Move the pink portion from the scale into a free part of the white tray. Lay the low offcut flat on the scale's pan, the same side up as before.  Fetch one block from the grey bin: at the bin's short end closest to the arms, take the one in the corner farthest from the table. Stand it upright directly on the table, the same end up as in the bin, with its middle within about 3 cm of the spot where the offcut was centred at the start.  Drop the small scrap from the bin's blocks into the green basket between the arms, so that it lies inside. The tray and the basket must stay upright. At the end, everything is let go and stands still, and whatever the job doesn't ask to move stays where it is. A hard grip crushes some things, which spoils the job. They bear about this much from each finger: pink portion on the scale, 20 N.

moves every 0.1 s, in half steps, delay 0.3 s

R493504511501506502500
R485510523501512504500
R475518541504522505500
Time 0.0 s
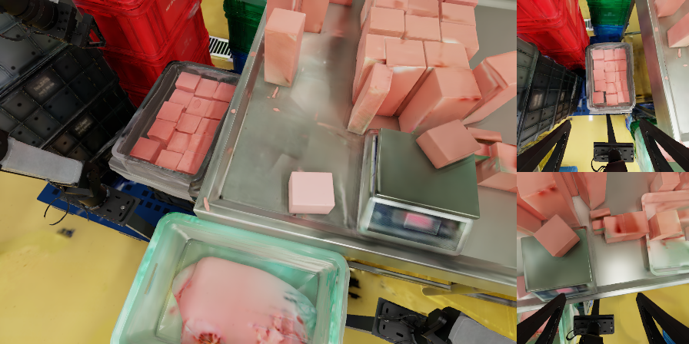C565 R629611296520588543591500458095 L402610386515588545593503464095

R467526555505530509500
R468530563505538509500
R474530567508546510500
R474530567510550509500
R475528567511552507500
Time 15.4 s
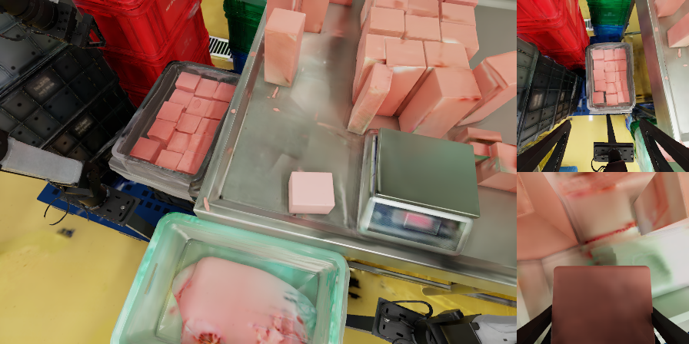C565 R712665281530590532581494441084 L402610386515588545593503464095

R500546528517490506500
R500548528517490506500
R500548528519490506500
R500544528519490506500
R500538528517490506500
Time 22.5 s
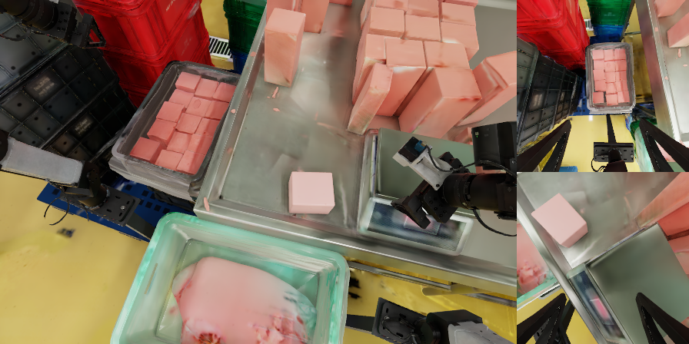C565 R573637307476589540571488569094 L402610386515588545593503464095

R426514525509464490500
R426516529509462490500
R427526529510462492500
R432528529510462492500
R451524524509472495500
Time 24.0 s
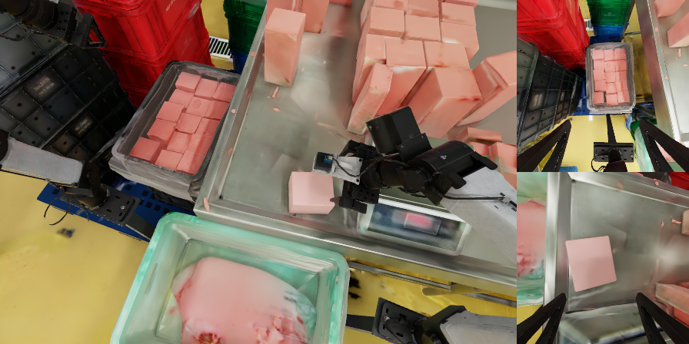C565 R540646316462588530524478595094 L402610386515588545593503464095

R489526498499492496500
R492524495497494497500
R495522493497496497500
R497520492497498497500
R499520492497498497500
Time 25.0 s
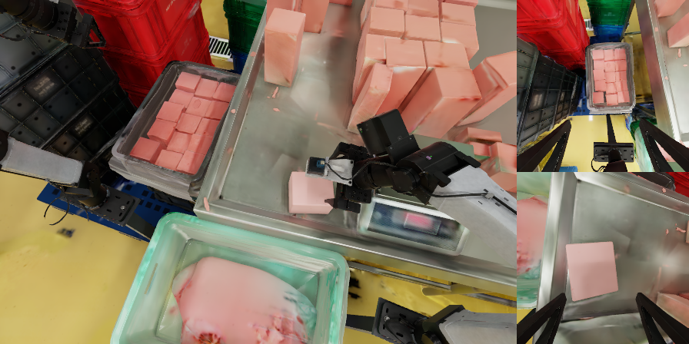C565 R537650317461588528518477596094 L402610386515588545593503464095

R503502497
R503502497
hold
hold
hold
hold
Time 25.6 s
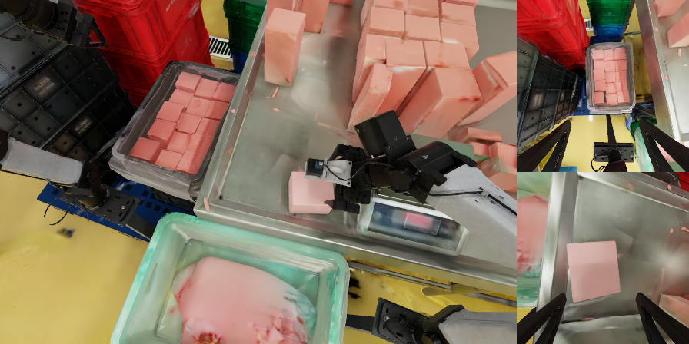C565 R537651316461588527517478596094 L402610386515588545593503464095

R497504499
R493510498
R493510498
R490510502
R489510506
R490510508
R490512508
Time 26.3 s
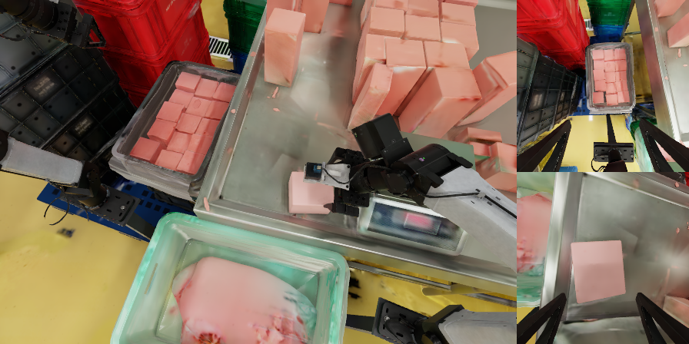C565 R537653314462589525516480597094 L402610386515588545593503464095

R489512510504504500500
R491510510504504500500
R491512510504506500500
R491512510503506501500
R491512512503506501500
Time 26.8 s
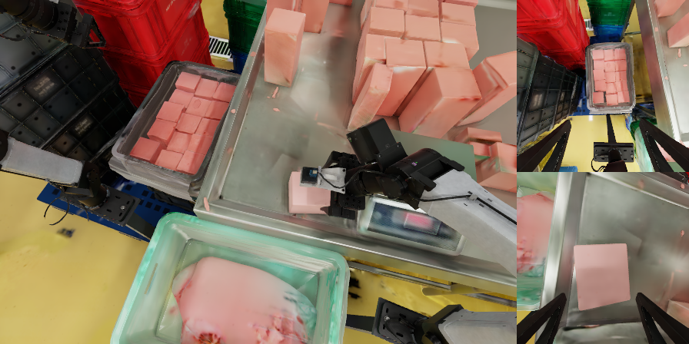C565 R535655313461589524514480597094 L402610386515588545593503464095

R491512512503506501500
R491514512504506500500
R493512511504506500500
R495512515504506500500
R494512519503506501500
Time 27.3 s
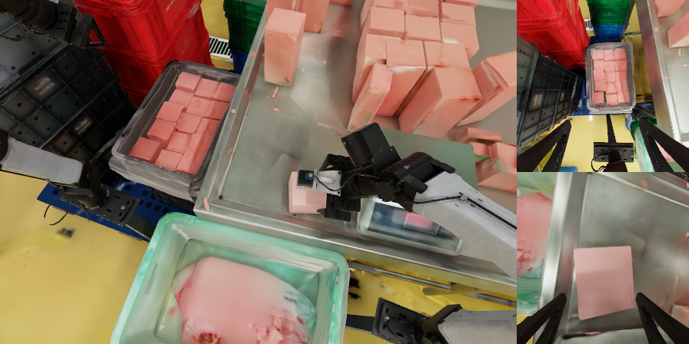C565 R533658313461589524514480597094 L402610386515588545593503464095

R496510518503506501500
R497510520503506501500
R496506525505506502500
R498504524505506502500
R499506526503506501500
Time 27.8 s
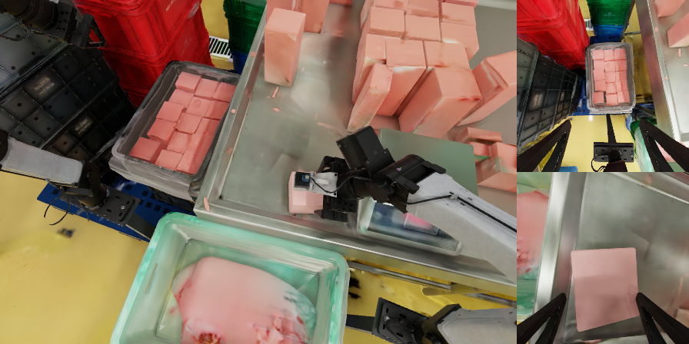C565 R532661314462589524514480597094 L402610386515588545593503464095

R500506528
R498506529
R496508525496502501500
R498512522492500501500
R497512520488498502500
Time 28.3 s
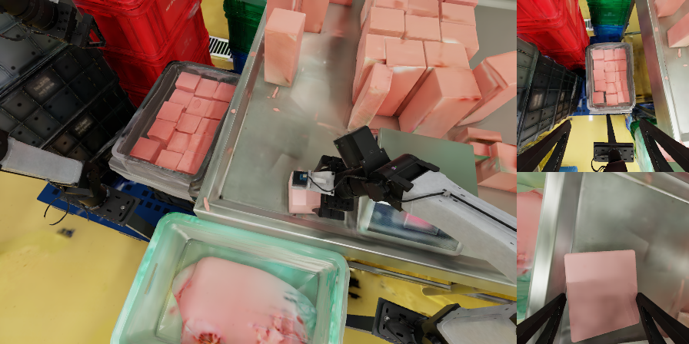C565 R531662315461589524514479597094 L402610386515588545593503464095

R495504515489496504500
R491500512489494506500
R491500510488494507500
R493496509491496505500
R494498507491496505500
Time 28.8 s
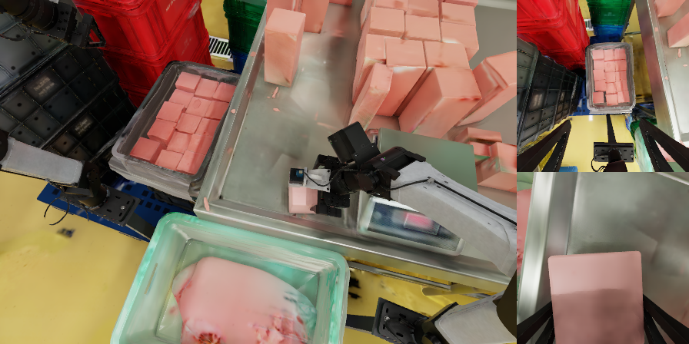C565 R531667317462591518512486598094 L402610386515588545593503464095

R495498504491496505500
R493498505491496505500
R494502507491496505500
R495502504489496506500
R496500506491498505500
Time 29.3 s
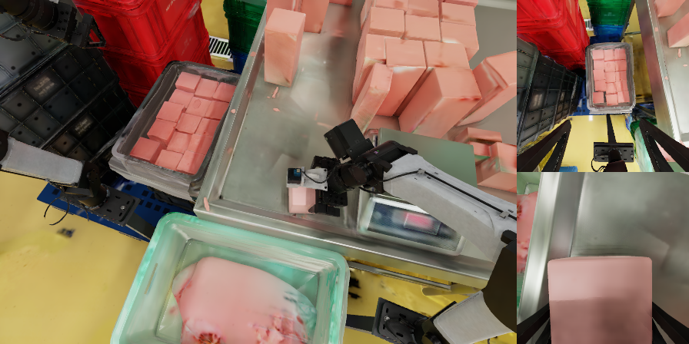C565 R530669316461592510509493599094 L402610386515588545593503464095

R496498506493498505500
R496496506493498505500
R496494508495500504500
R496492508
R499490509
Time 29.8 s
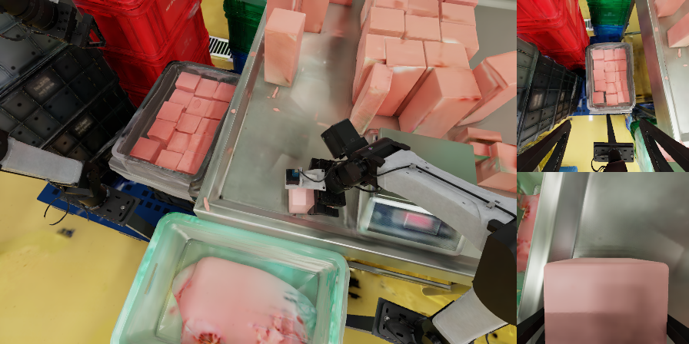C565 R529672316461592504506498600094 L402610386515588545593503464095

R497490510
R497490510
R498492507
R500496506
hold
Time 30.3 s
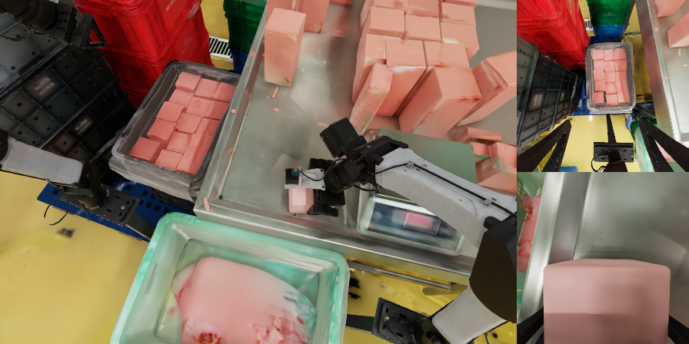C565 R528672316461592502506500600094 L402610386515588545593503464095

R501500502501500502495
R500500500501500502495
R500500500500500500490
R500500500500500500490
R500500500502500499490
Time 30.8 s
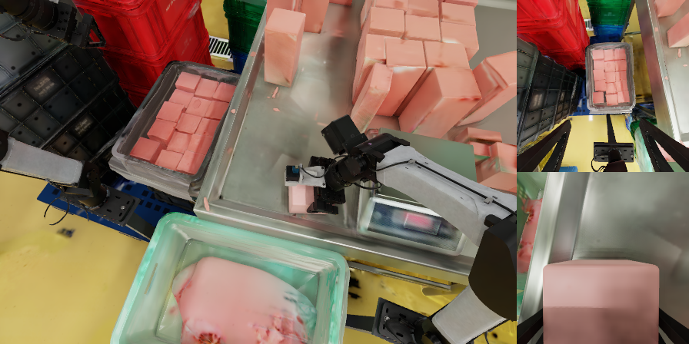C565 R528671316459591502507501600091 L402610386515588545593503464095

R500500500502498499490
R500500500500500500495
R500500500500500500495
R492484503503498503495
R486466507507498508505
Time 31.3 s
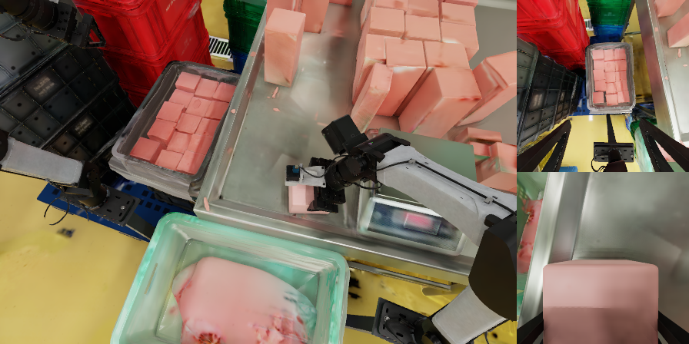C565 R528671316459591502507501600085 L402610386515588545593503464095

R481450511509498512500
R474434516512498515500
R478406515512500515500
R481378518513502517500
R495348521515512518500
R509328518515522518500
R509354512514520516500
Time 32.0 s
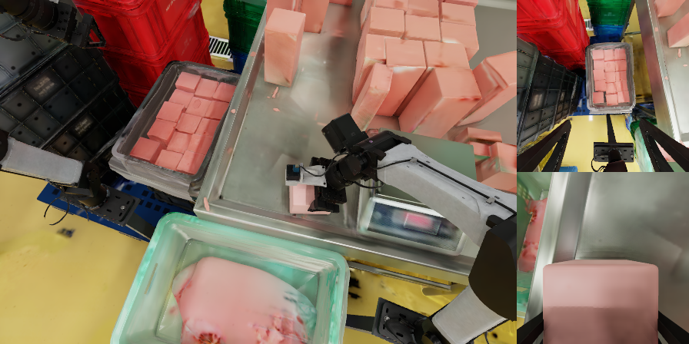C565 R529669316460592501507502600085 L402610386515588545593503464095

R516348509514524516500
R522346507514526514500
R533348509513530512500
R545346511515532512500
R559364510517530511500
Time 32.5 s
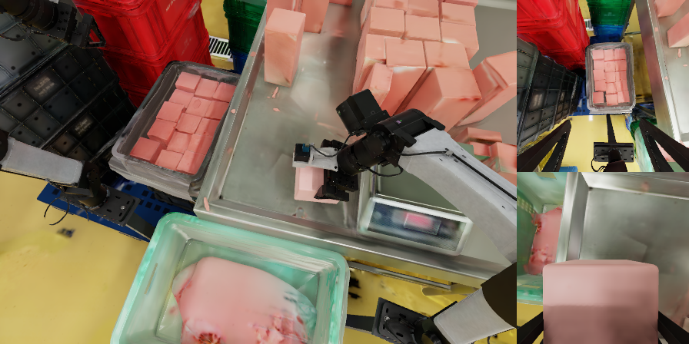C565 R531652318458591505516502599086 L402610386515588545593503464095

R570384506517526511500
R580408505516522509500
R583418506516520509500
R582426508520516508500
R578430510522510509500
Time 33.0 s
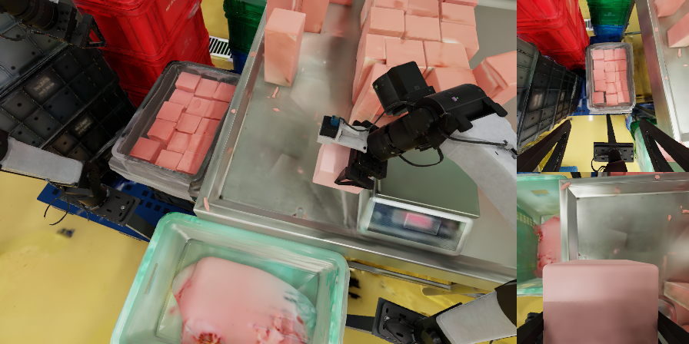C565 R543637321459591512533503594086 L402610386515588545593503464095

R576432508524508508500
R575438507522506509500
R572440505522504509500
R570442504521504510500
R568442505522504509500
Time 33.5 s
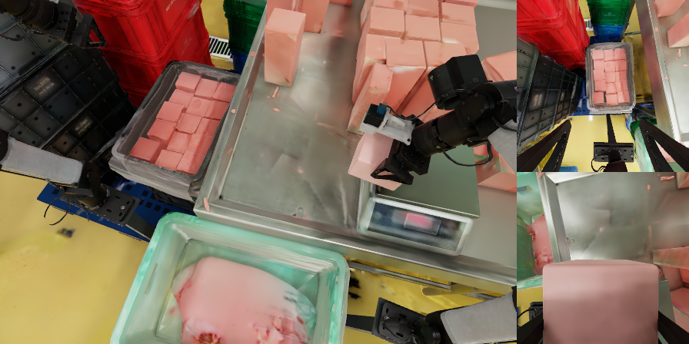C565 R563634323463592516546503589086 L402610386515588545593503464095

R566442506522502509500
R564448511522502509500
R562454513522502507500
R543474514520500508500
R523494515518498508500
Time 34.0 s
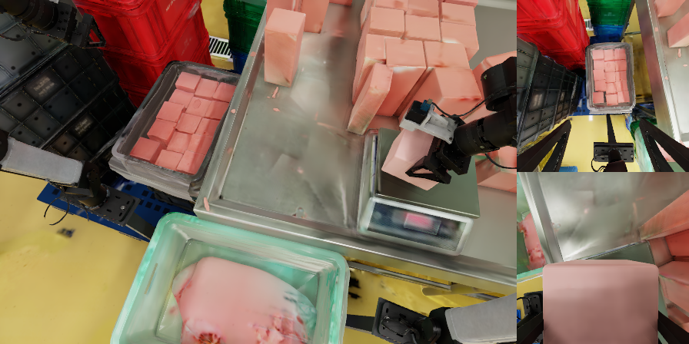C565 R582634323466592519554502584086 L402610386515588545593503464095

R501502515516496509500
R488508513516494509500
R484498514516494509500
R485490518518496508500
R485482518520498508500
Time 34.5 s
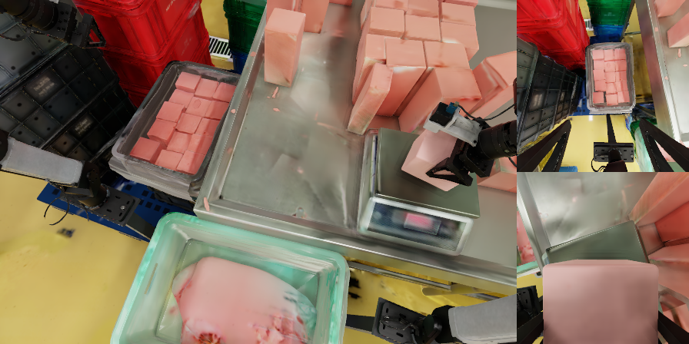C565 R593637324467592522556501583086 L402610386515588545593503464095

R485482516520498508500
R489484510515498507500
R490480508513498506500
R492482503510500503500
R496486500508500504500
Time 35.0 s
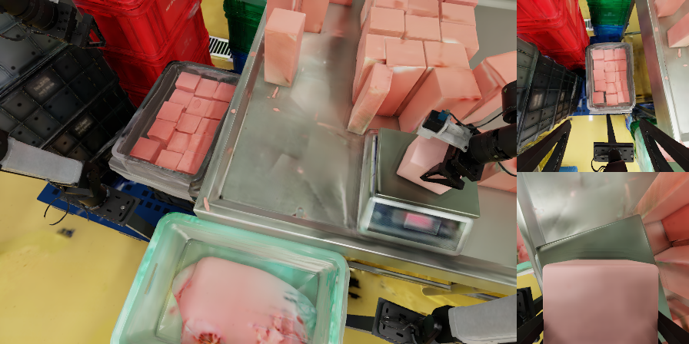C565 R592642324466592521555501583086 L402610386515588545593503464095

R496486500507500502500
R497490497504500500500
R500496494502502499500
R500496494
R500496494502500499514
R500496494502500499510
R500496494502502499507
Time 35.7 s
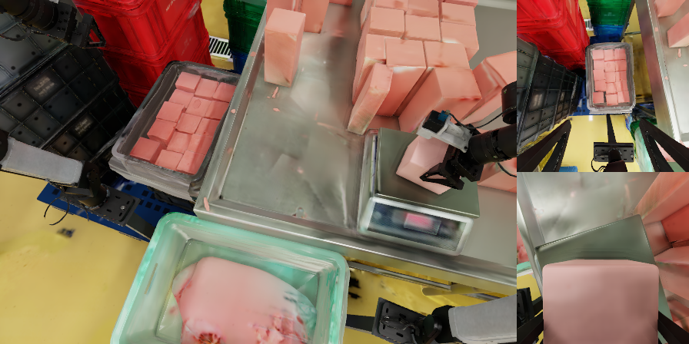C565 R592642324466591522555501584086 L402610386515588545593503464095

R500496494
R499496492
R500494494
R500492496
R501494497
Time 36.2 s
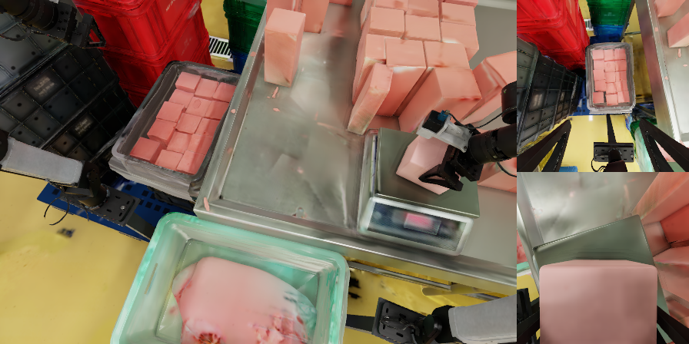C565 R593643325466591522555500584094 L402610386515588545593503464095

hold
hold
hold
hold
hold
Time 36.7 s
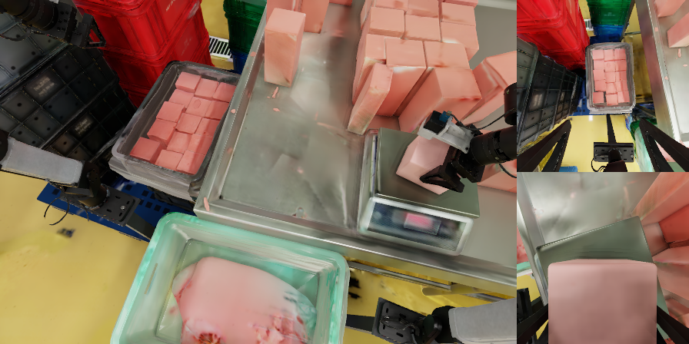C565 R592641324466591524555499583094 L402610386515588545593503464095

R502488499 L505514507498500501460
R504476499 L507526514498500501460
R507448495 L513550525494500502479
R511426496 L518566536
R515422484504498500500 L521572546494498502500
R517436466503496503500 L521574552
R519454448508494505500 L520572554499496503500
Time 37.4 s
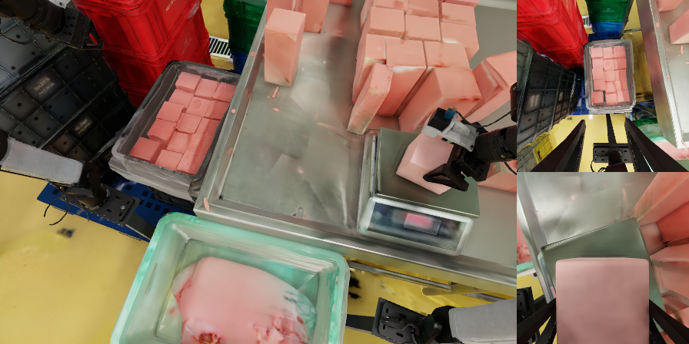C565 R593637324467591525556498583094 L403615387515589543593502463055

R520450439519492506500 L520572554499494503500
R516446434527490505500 L520570554499494503500
R513450436530488506500 L520572554499494503500
R507466450524488508500 L521574552499496503500
R504476464520486508500 L521574552499496503500
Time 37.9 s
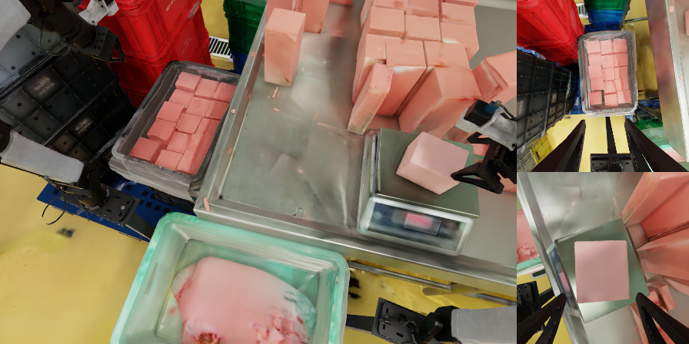C565 R600625317467588533559491580094 L408631394514592537592501462055

R496488482511486507500 L521574552499496503500
R489494493507488506500 L521576552497496503500
R487498499504490505500 L522578549
R489500500501492504500 L522578547497496503500
R491500499501494504500 L521578546496496501500
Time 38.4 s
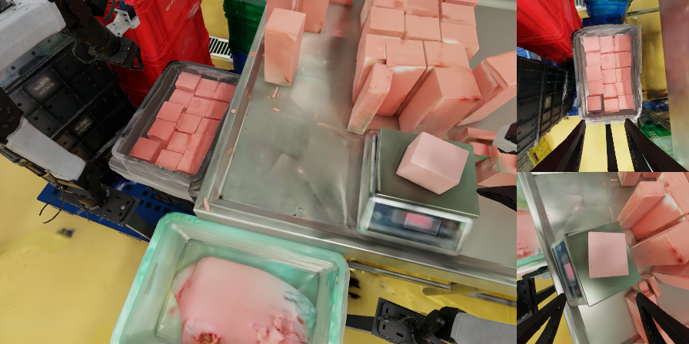C565 R604618308465583544558482579094 L412646403512594533593502462055

R491498499501494502500 L519578546496496501500
R494500500 L519580546497496503500
R494500500 L520580544495496504500
L522580543495496504500
L522576547495496504500
